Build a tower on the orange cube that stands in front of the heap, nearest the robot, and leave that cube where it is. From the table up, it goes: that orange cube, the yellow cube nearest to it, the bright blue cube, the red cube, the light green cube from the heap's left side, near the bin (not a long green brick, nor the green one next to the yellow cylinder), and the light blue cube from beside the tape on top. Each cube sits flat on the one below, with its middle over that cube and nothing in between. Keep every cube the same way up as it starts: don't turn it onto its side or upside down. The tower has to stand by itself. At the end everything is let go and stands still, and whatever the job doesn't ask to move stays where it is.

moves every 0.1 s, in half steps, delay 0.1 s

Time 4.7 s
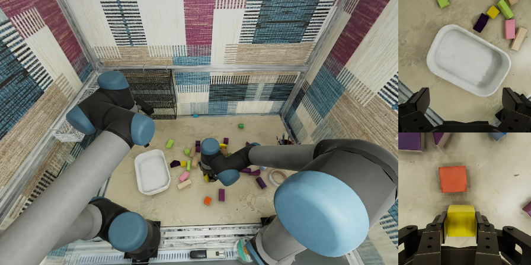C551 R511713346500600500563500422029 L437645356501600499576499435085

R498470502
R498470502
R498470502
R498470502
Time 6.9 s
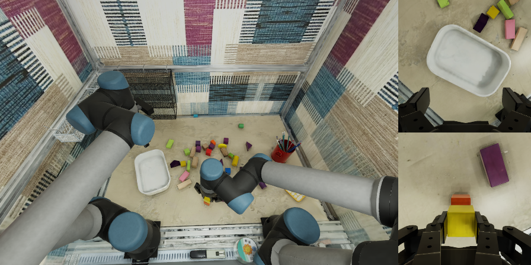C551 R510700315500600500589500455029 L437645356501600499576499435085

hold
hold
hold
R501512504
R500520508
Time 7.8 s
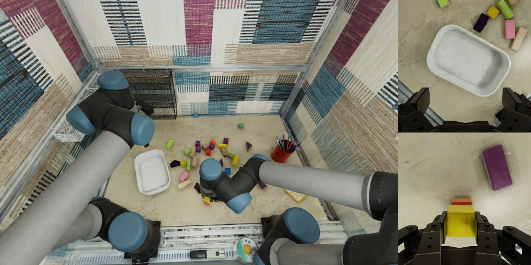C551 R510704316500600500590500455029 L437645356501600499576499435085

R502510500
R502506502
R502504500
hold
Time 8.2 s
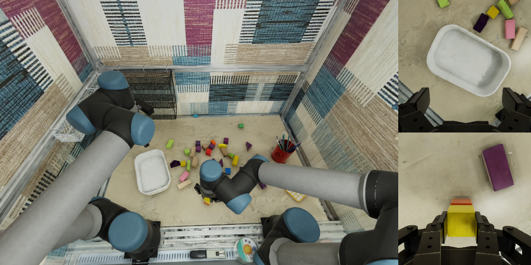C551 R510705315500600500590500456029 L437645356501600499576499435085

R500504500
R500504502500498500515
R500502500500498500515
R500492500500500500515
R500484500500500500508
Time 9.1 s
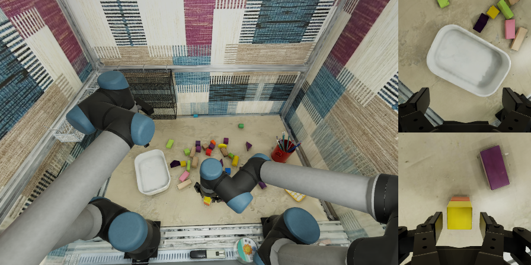C551 R510701315501600499590499456044 L437645356501600499576499435085

R498478502
R498488502
R498496502
R498496502
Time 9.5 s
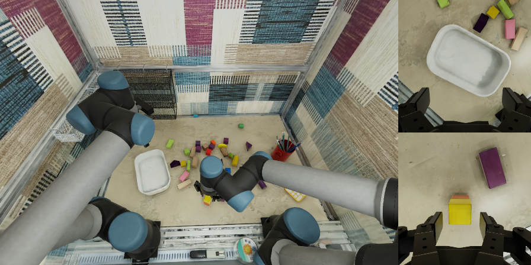C551 R510698315500600500590499456044 L437645356501600499576499435085

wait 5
R503502514500510500500
R519508547500534500500
R540516589500566500500
R565522625500592500500
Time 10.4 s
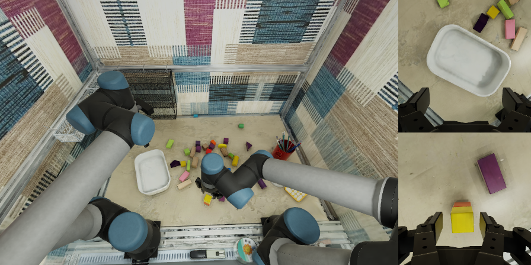C551 R512699321500600500584500445044 L437645356501600499576499435085

R589528640500610500500
R604530637500614500500
R611528619500606500500
R598524591500588500500
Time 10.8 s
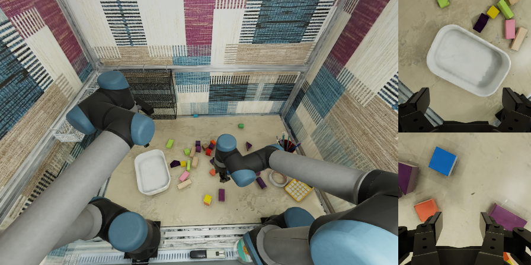C551 R528703345500600500531500405044 L437645356501600499576499435085

R568516555500556500500
R530510522500526500500
R507506503
R500506498
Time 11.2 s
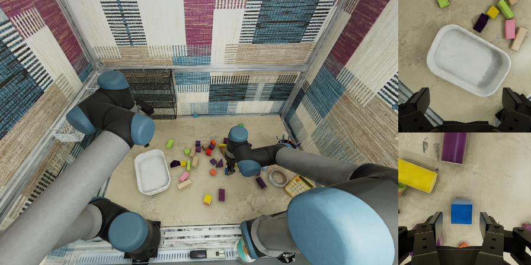C551 R539705355500600501498501400044 L437645356501600499576499435085

R502504498
R500504498
R500502498
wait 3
R500508500
R500516502500504500500
R500522502
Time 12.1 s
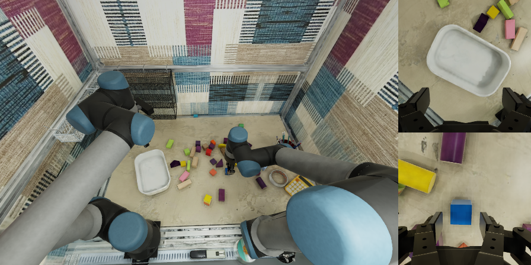C551 R539706355500600500498500400044 L437645356501600499576499435085

R500522500
R500522500
R500522500
R500520500
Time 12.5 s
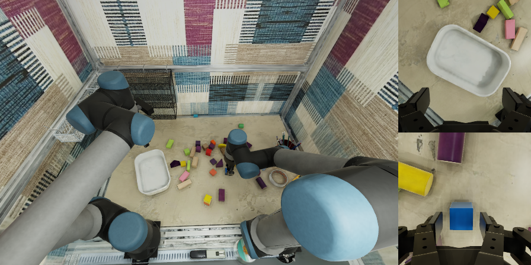C551 R539710356500600501497501400044 L437645356501600499576499435085

R500520500
R500514500
R500510500
R500504498
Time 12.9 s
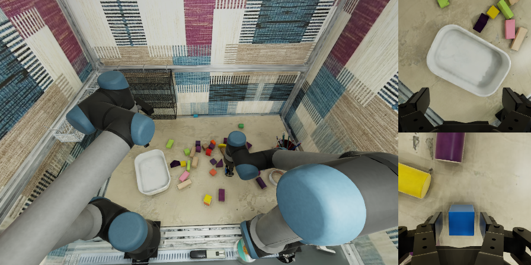C551 R539713356500600500497500400044 L437645356501600499576499435085

hold
hold
R500498500
R500498500500500500466
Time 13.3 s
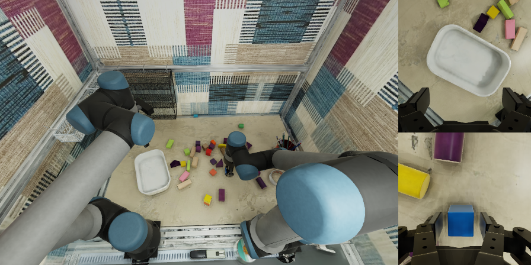C551 R539713355500600500496500400044 L437645356501600499576499435085

R500498500500500500466
R500494502500500500468
R500490502500500500483
R500482502500500500483
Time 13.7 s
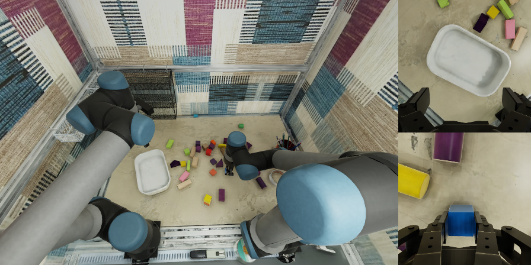C551 R539713355500600500496500400027 L437645356501600499576499435085

R500476502500500500483
R500470502
R500470502
R498470502
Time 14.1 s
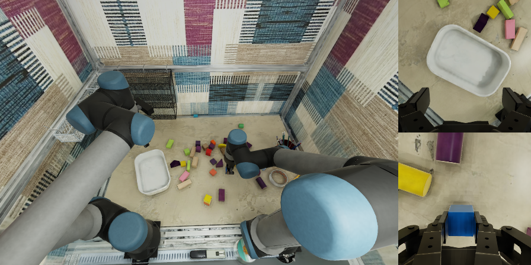C551 R539710355500600500496500400027 L437645356501600499576499435085

R498470502
R498470502
R500470502
R501480504
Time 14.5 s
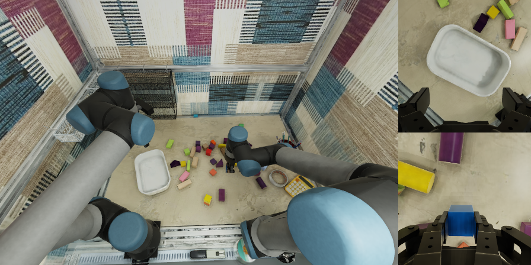C551 R539704355500600500496500400027 L437645356501600499576499435085

R501488504
R500496502
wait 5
R490498494500492500490
R466492475500472500490
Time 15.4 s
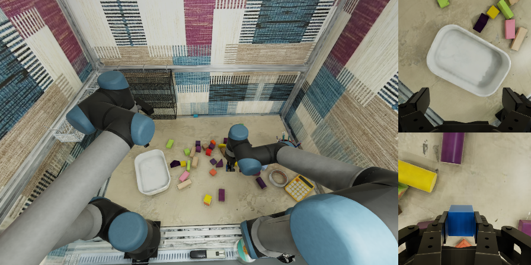C551 R539702355500600500497500400027 L437645356501600499576499435085

R435484447500444500490
R411476415500418500490
R402472391500402500490
R403470376500396500490
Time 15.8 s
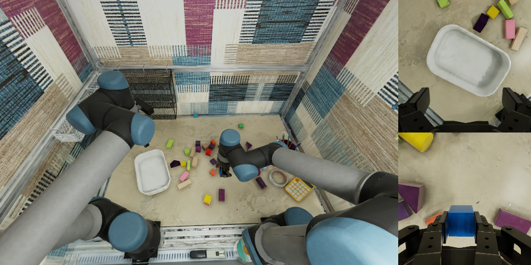C551 R527699344500600500534500406027 L437645356501600499576499435085

R413470370500398500490
R431474376500406500490
R452478396500424500490
R473486432500452500490
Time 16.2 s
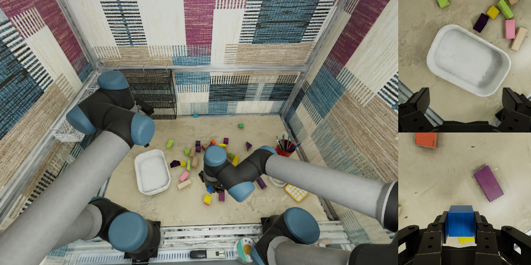C551 R513694322500600500583500444027 L437645356501600499576499435085

R487494470500478500490
R496498493
hold
hold
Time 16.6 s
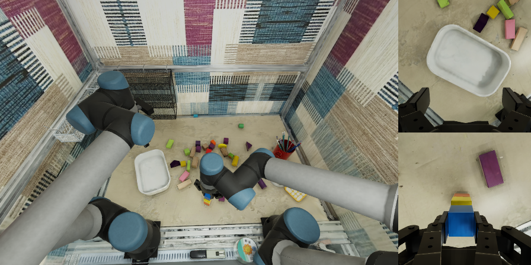C551 R510693316500600500590500457027 L437645356501600499576499435085

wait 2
R500510500
R500518500500502500490
R500518500
R500516500
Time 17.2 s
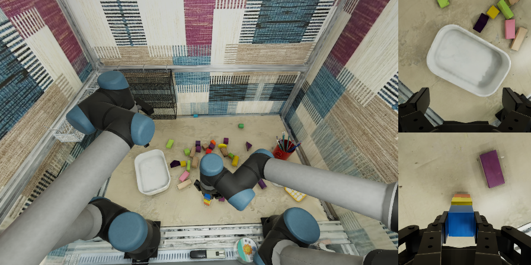C551 R510695316500600500590500457027 L437645356501600499576499435085

R500516500
R502514498
R502510498
R502508498
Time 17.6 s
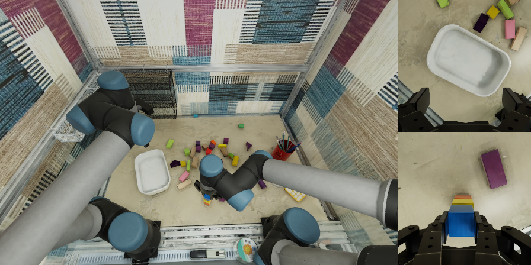C551 R510697316500600500590500456027 L437645356501600499576499435085

R502508498
R502506498
R502504498
R502504498500500500517
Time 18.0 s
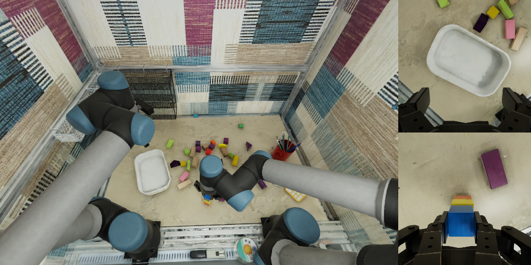C551 R510697316500600500590500456027 L437645356501600499576499435085

R502504498500500500517
R502494500500500500517
R502484500500500500510
R500476500
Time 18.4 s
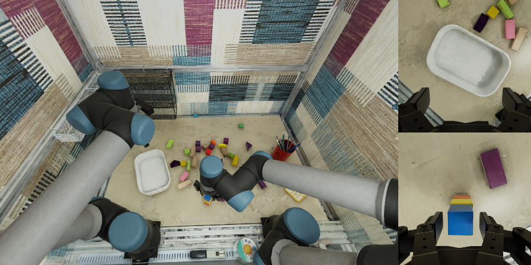C551 R510697316500600500590500456044 L437645356501600499576499435085

R500476500
R498474502
R500474502
R498482502
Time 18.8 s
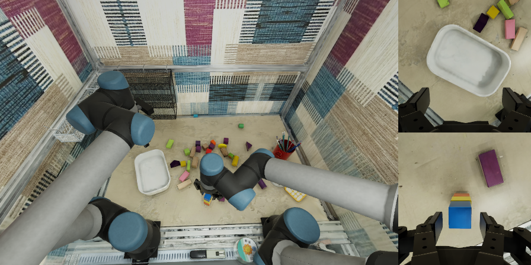C551 R510693315500600500590500456044 L437645356501600499576499435085

R500490500
hold
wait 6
R496500517
R484502565
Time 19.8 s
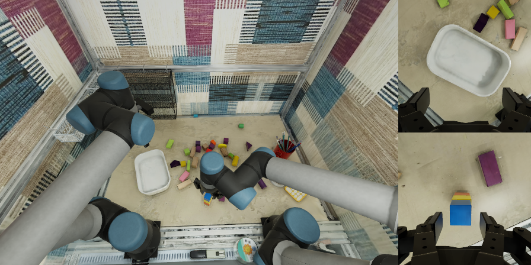C551 R510691316500600500590500456044 L437645356501600499576499435085

R474510633500496500500
R476522694500492500500
R492538731500488500500
R513554743500490500500
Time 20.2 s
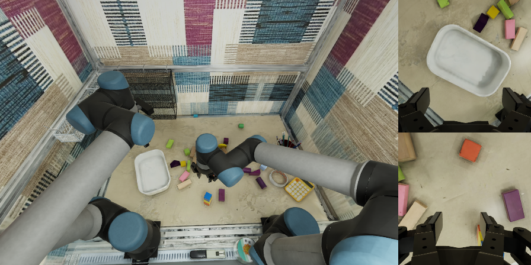C551 R506693341500600500591500459044 L437645356501600499576499435085

R533564730500490500500
R542562687500492500500
R536546623
R518524553
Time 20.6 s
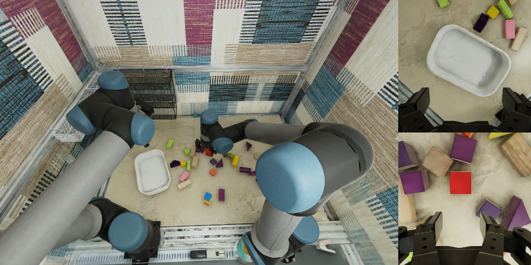C551 R512703380500600500594500465044 L437645356501600499576499435085

R505508513
hold
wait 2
R501510504498498500500
R502518510498496500500
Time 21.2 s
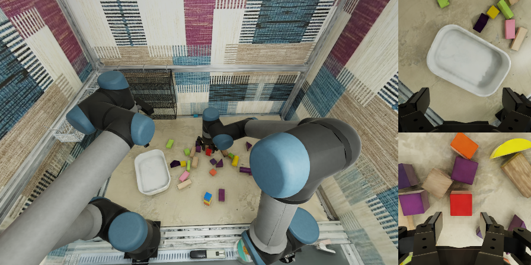C551 R513705384500600500594500465044 L437645356501600499576499435085

R502524508
R501522504
R500522500
R500524500
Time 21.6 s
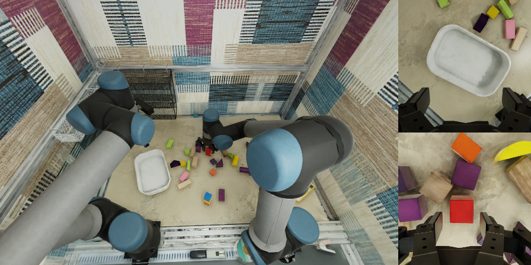C551 R513708385500600500594500467044 L437645356501600499576499435085

R502522498
R502520498
R502516498
R502514498
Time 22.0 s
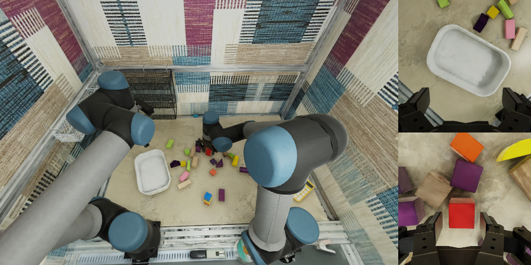C551 R513712386500600500594500467044 L437645356501600499576499435085

R502508498
R502504498
hold
R502500498
R502500498500500500466
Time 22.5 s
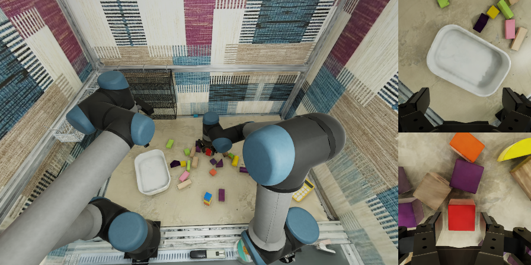C551 R513713385500600500594500467044 L437645356501600499576499435085

R500498498500500500466
R500494500500500500468
R500490500500500500482
R500480500500500500482
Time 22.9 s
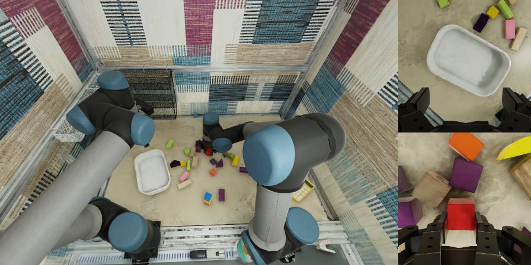C551 R513713385500600499594500467028 L437645356501600499576499435085

R498474500502500500482
R498468502
R498468502
R498466502
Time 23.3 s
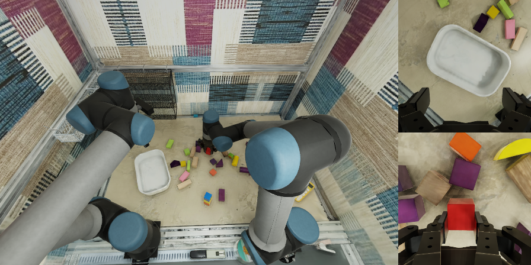C551 R513710385500600500594500467028 L437645356501600499576499435085

R498468502
R498468502
R498468502
R498476502
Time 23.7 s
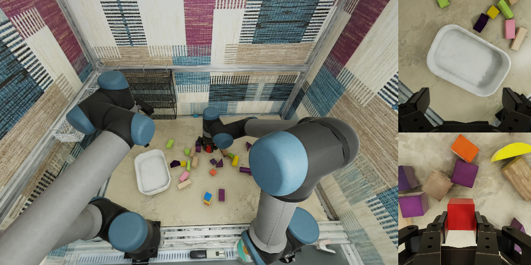C551 R513705385500600500594500467028 L437645356501600499576499435085

R498486502
R498494502
R498494502
R500496500
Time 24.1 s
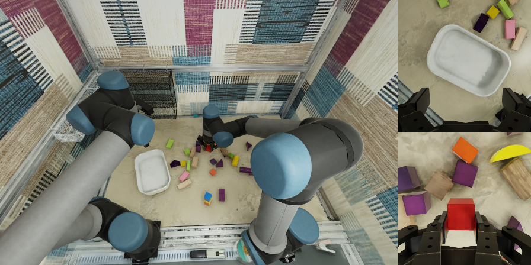C551 R513703385500600500594500467028 L437645356501600499576499435085

hold
hold
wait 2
R491492479
R474470428500502500490
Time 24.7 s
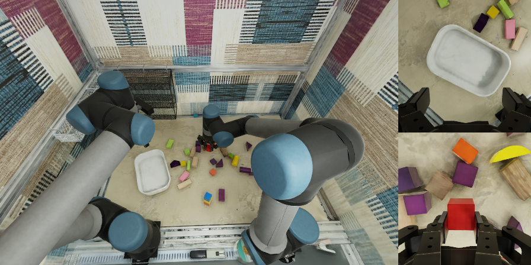C551 R513702385500600500594500467028 L437645356501600499576499435085

R455446354500506500490
R453430291500510500490
R467432253500512500490
R492444246500512500490
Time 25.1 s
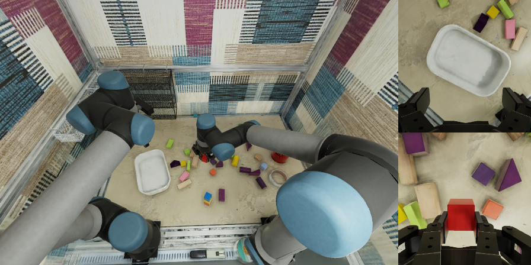C551 R506693357500600500593500463028 L437645356501600499576499435085

R513462265500510500490
R526478312500508500490
R524490380
R514498446
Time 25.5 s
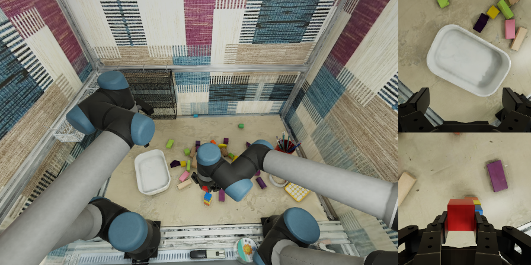C551 R508685318500600501590500457028 L437645356501600499576499435085

R505502487
hold
hold
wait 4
R500510502
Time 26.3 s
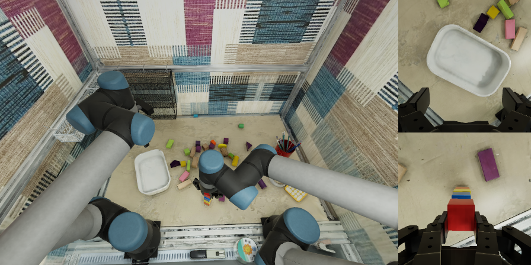C551 R509685314500600500590500457028 L437645356501600499576499435085

R500516502500502500490
R500518502
R500514500
R500514500
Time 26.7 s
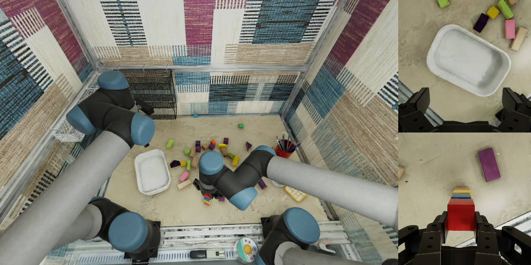C551 R509688314500600500590500456028 L437645356501600499576499435085

R500510500
R500508500
R500504500
hold
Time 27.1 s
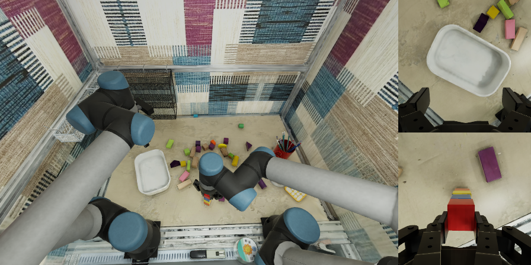C551 R509690314500600500590500456028 L437645356501600499576499435085

hold
hold
R500502500500500500516
R500502500500500500516
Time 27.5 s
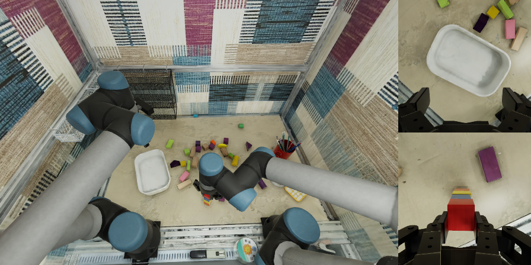C551 R509690314500600500590500456028 L437645356501600499576499435085

R500492500500500500516
R500484500500500500508
R498476500
R498474500
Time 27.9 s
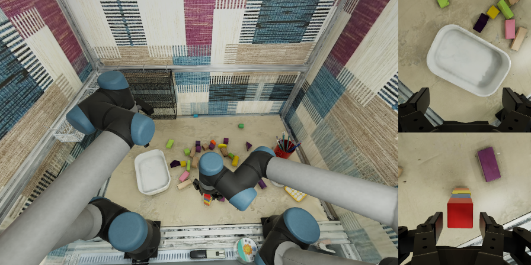C551 R509689314500600500590500456044 L437645356501600499576499435085

R498472502
R500472502
R498482500
R498490500
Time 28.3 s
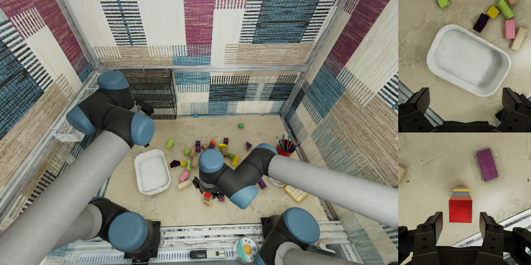C551 R509684314500600500590500456044 L437645356501600499576499435085

R498496500
R498496502
R498496502
R498496500
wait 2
